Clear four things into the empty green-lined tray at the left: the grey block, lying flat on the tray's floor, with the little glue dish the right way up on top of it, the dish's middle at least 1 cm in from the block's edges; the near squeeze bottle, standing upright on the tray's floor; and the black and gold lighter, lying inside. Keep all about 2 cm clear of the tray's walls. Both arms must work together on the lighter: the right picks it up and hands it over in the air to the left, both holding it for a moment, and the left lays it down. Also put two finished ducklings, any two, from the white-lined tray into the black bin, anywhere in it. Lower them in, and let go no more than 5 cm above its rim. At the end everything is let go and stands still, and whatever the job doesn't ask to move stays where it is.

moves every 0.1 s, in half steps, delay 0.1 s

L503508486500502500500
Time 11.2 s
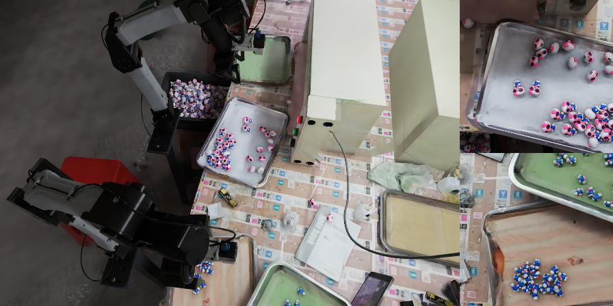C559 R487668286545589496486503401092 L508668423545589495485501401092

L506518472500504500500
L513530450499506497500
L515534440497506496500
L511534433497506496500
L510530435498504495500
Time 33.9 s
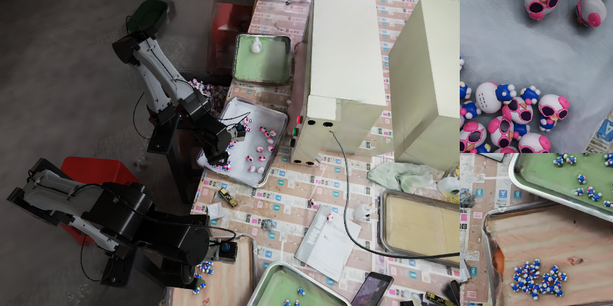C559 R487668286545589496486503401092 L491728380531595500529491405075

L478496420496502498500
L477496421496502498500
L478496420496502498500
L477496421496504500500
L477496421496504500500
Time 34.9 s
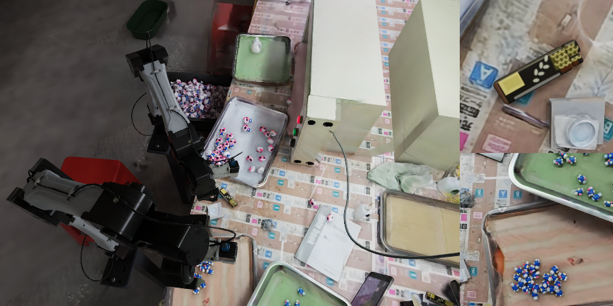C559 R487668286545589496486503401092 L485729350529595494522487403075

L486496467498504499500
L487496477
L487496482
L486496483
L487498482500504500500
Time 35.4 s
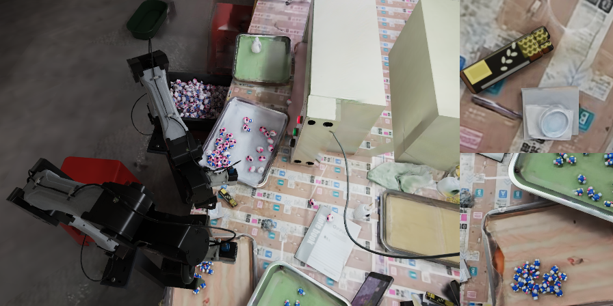C559 R487668286545589496486503401092 L484729344529595492521486403075

L486498483
L486496483
L486496488
L488496493
L489498499
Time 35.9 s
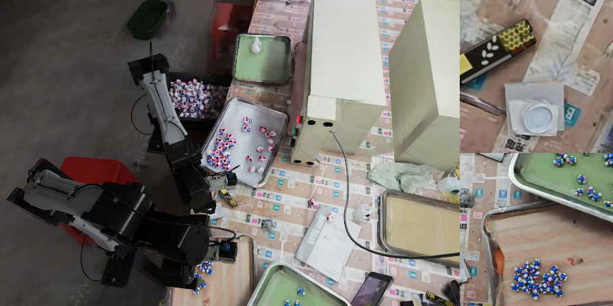C559 R487668286545589496486503401092 L484729342529595492521485403075

L489496499
L489498499
L489498499
L491498500
L496496500
L499496502
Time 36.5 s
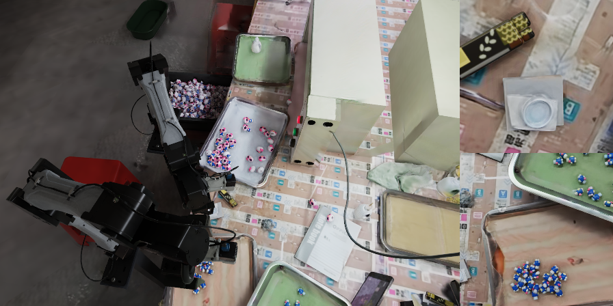C559 R487668286545589496486503401092 L483729341529595492519486403075

hold
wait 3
L505514498504500502494
L513532498507498504494
L517550498512496507500
L520558502516494509500
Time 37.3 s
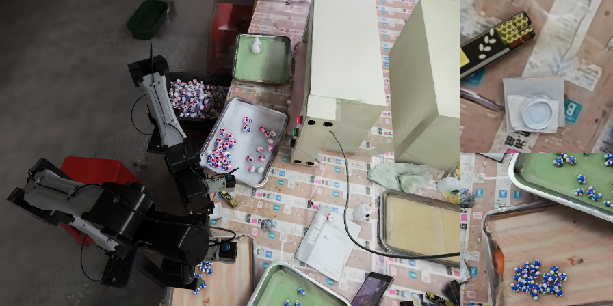C559 R487668286545589496486503401092 L483732341528596495520489403070

L521552500514494508500
L521538500509494505500
L519532503507494504500
L518530505507494504500
L518530505507494504500
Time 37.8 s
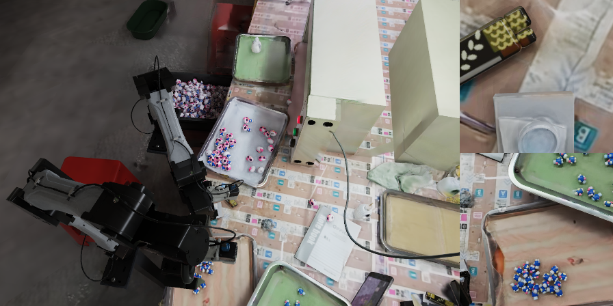C559 R487668286545589496486503401092 L484738340525597501521496402070

L517526507507494504500
L514524508507494504500
L514524508505496503500
L516528509505496503500
L513524509505496503500
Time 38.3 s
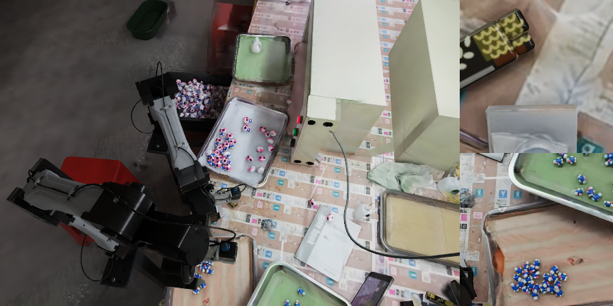C559 R487668286545589496486503401092 L485742340524597505522499402070

L513518509505496503500
L512512507
L512510504
L511512508
L511512508501496503494
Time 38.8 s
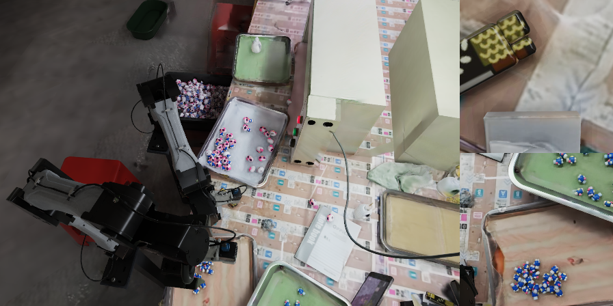C559 R487668286545589496486503401092 L486743340523597506523500403070

L508510507501498503494
L502506505501500503488
L497506501501502503488
L497504501501500503488
L497504501501500503488
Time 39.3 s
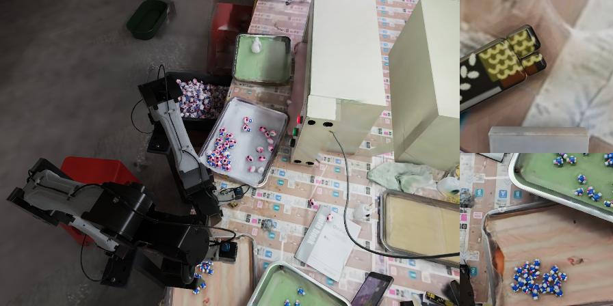C559 R487668286545589496486503401092 L487744341523597507524501403052

L498502499500500500488
L498502499499500502494
L497502501499500502494
L497502501500500500494
L497502501500500500504
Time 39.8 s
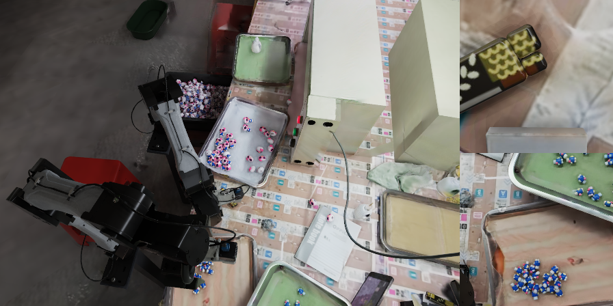C559 R487668286545589496486503401092 L487744341522597507524501403051

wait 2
L498484499496500500500
L498466499490500497500
L500438504488500496500
L500410509488500493500
L510406533490498493500
L519416549492496493500
L524444572496496495500
L520468588499496497500
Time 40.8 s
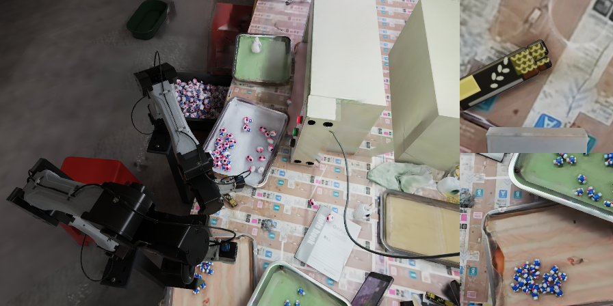C559 R487668286545589496486503401092 L490731346524597502527495404051

L516484595502498496500
L516486593502498496500
L519484587500498496500
L519484586
R501510512502504501460 L519486587500500496500
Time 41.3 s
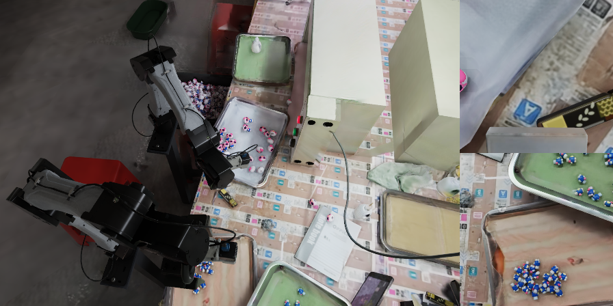C559 R487668286545589496486503401092 L494730365523597505533497406051

R501522523503506504460 L518488589500500496500
R502538542506512506474 L519488587500500496500
R499544552508518507492 L517488586502500496500
R497546555508524507500 L517490586502500496500
R498546554508526507500 L515492586
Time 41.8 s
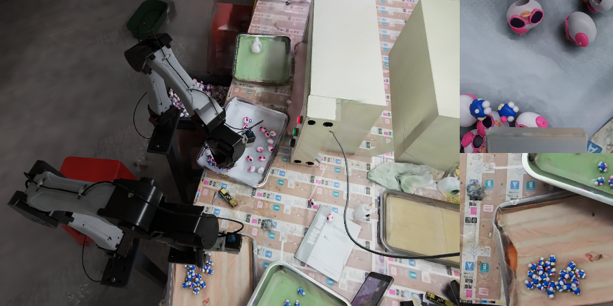C559 R488675294540592500485506401046 L498729381522597506538497407051

R498548554508528507500 L515492586502502496500
R497548551508530507500 L515492586502502496500
R497548551508532507500 L516492584
R497546551506532506500 L513494585502504496500
R499548552506530506500 L511494584502504496500
